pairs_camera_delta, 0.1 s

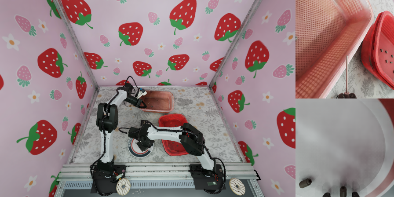R -12 336 831, 0 64 77, 79 -47 39, 22. L -20 61 930, 81 42 41, 41 11 -91, 4. Camera 878, 0 -63 -77

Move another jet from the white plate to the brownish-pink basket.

R: position x=+0 y=+2 z=+1 rotation rx=-0.3 ry=+0.1 rz=-0.1 grip=+1 | L: position x=+0 y=+0 z=+0 rotation rx=+0.1 ry=+0.0 rz=+0.0 grip=-4
